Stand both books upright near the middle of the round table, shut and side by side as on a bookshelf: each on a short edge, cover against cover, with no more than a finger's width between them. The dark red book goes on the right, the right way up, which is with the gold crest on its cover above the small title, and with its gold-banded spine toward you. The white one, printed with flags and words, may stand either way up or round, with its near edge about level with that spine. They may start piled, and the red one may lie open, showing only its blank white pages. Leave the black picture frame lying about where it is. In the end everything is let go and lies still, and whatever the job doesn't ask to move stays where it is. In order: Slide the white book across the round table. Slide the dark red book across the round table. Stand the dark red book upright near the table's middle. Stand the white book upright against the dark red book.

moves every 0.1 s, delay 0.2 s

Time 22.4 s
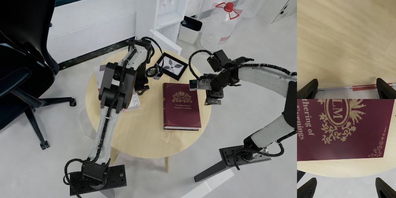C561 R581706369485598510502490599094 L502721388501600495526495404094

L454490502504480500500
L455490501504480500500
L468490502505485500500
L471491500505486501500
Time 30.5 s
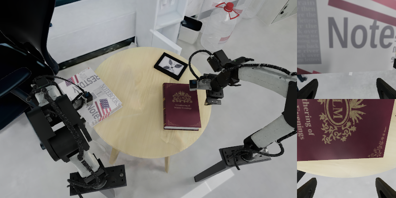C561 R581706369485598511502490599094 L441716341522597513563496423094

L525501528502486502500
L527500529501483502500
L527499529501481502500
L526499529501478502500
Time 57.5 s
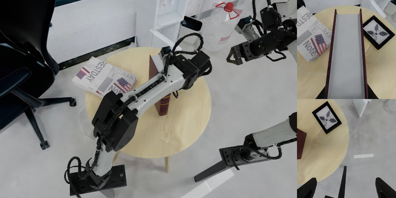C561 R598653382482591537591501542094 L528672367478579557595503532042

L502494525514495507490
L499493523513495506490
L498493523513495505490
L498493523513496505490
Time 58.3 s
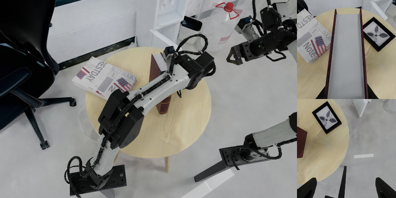C561 R598653382482591537591501542094 L529673368474577558594506533042

L498491515510497502490
L498490511508498501490
L497490508506498501490
L497493504504499501490
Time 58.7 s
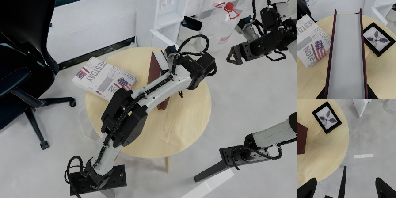C561 R598653382482591537591501542094 L530673372471573562594507535042

L497495502
L498497501
L499498500
hold
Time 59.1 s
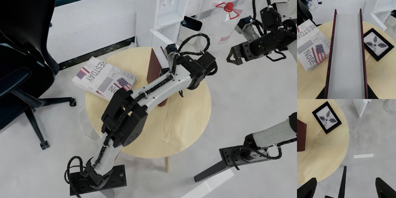C561 R598653382482591537591501542094 L529672373470570565593506536042

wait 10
L499503499500499499490
L498506500501498498490
L498508500501497498490
L498511500501497498490
L498514500
L498516500
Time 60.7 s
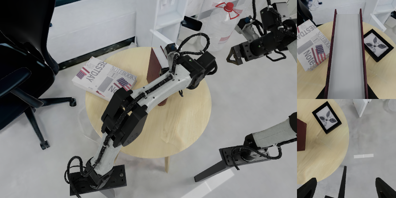C561 R598653382482591537591501542094 L529672374470569565593506537042

L498513500
L498509500
L498506500
L498506500
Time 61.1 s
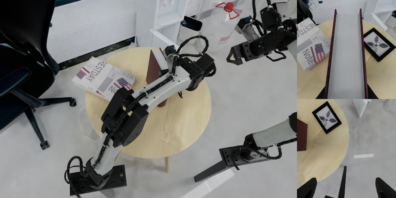C561 R598653382482591537591501542094 L529674374469570565593506537042

L498506500
L498506499
L498504499
hold
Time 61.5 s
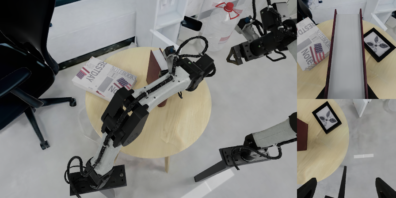C561 R598653382482591537591501542094 L529675374469569565592505538042

hold
hold
hold
hold
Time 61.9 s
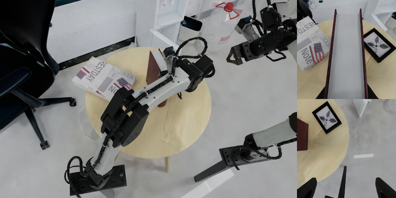C561 R598653382482591537591501542094 L529676374469569565592504539042

L499500500500500500539
L500500500500500500539
L500500500500500500532
hold
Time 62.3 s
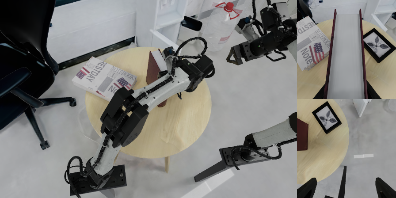C561 R598653382482591537591501542094 L529676374469569566592504539062

hold
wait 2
L505487488
L509473477
L512458467
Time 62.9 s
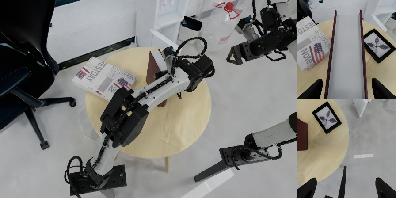C561 R598653382482591537591501542094 L529676374469569566592503540079

L515450459499502500500
L492465467498502496505
L467484478496502494505
L451498488495503490500
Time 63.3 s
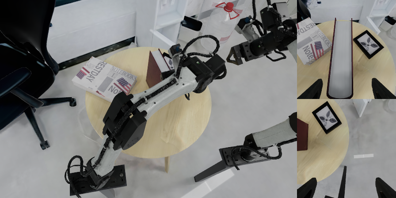C561 R598653382482591537591501542094 L534664367474568568592497538080

L469501497496504490500
L481507504497507488500
L487514507497510486500
L479521506496511485500
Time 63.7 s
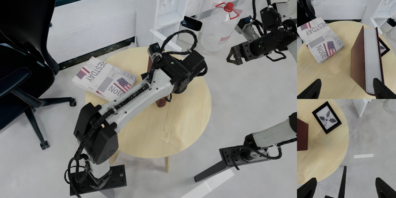C561 R598653382482591537591501542094 L517659362477571567591491541083

L485511508498509486500
L490507509500511484500
L491510511500513483500
L482517510499513483500
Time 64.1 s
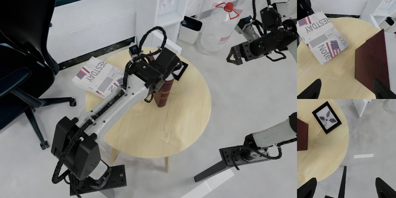C561 R598653382482591537591501542094 L505664363486575565590482540083

L489510510500512485500
L494507511502514485506
L493509512502515483506
L484513512502514482500
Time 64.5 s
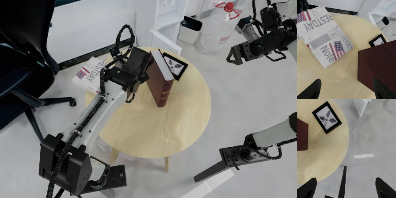C561 R598653382482591537591501542094 L494668365497577564587471540085

L491508511503514485500
L496506512504516484500
L495505513505517483500
L485509514505515482500
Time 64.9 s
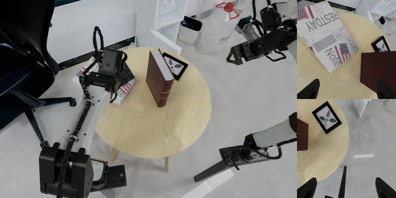C561 R598653382482591537591501542094 L482674366507578562583461540089

L491506512505514485500
L494509513505516484500
L492513515504517483500
L483518515504516482500
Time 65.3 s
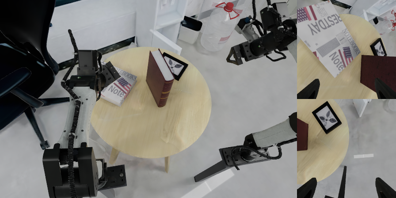C561 R598653382482591537591501542094 L472677368519575563578450537089

L490514512504515485500
L493511513506516485500
L490510514507516484500
L481512516507515482500
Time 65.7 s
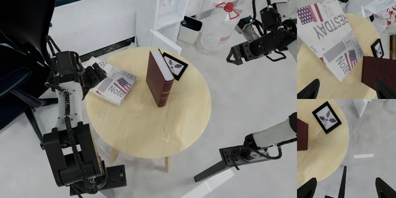C561 R598653382482591537591501542094 L462683370531574560572441536089

L485505516508513485500
L487502516509513484505
L487503514509513483505
L481509514507513481500
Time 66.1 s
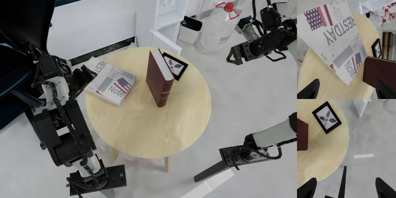C561 R598653382482591537591501542094 L453690373541569559565432534090

L486509509506511483500
L489509508506511482500
L488509509506511481500
L482514511506511479500
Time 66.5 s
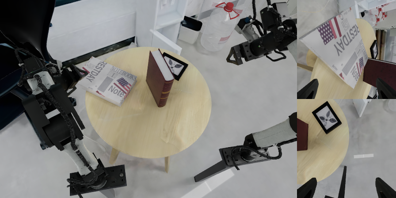C561 R598653382482591537591501542094 L443695376551564558560425530093

L487512507505508480500
L490513504504508479500
L490513506505508478500
L485516510505507478500
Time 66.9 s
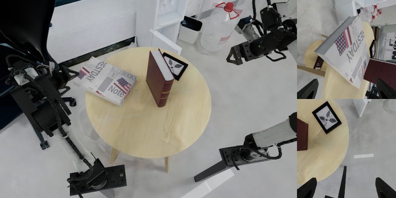C561 R598653382482591537591501542094 L433702379560558555553419526093

L491515504504505479500
L498514501503503479500
L503509503504503481500
L504510506504502482500
